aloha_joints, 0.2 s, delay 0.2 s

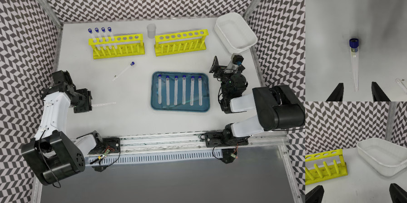R joints 3 91 10 76 10 5, 361 -319 139, 99 -13 -10, -14 -99 -7, 92. L joints 17 69 40 -54 10 -77, 200 339 69, 16 -13 -98, 99 7 15, 42. Camera -46 52 836, 30 -2 -95, -6 -100 0
[0.305, 1.208, 0.707, -0.937, 0.170, -1.341, 0.45, 0.048, 1.584, 0.173, 1.322, 0.182, 0.084, 1.00]

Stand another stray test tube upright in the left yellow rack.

[0.307, 1.491, 0.710, -0.821, 0.169, -1.351, 0.46, 0.048, 1.584, 0.173, 1.322, 0.182, 0.084, 1.00]
